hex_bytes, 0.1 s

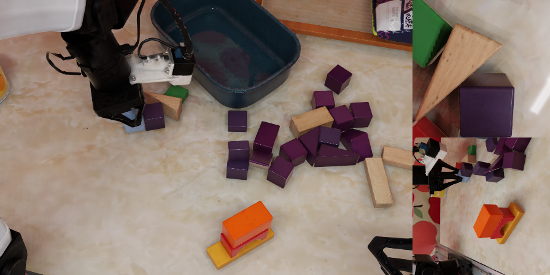R 190 536 198, -58 46 67, 49 86 -17, 44. L -111 663 477, 20 98 4, 22 0 -98, 28. Camera 699, 0 84 54, 100 0 0

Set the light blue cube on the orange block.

80080080080080080086C8027F77DB8038077FDD19
